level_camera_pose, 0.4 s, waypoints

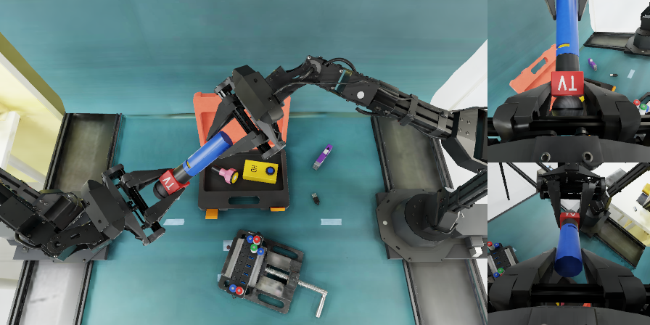R -55 489 264, -76 54 -37, -58 -29 77, 32. L -147 553 218, 75 23 62, 57 26 -78, 40. Camera 873, -2 91 42, 100 2 0
R486622316424554463442471577032 L463638304575523562557526422040

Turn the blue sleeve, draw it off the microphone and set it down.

R495616320424554463443472577000 L463638304575523562557527422000
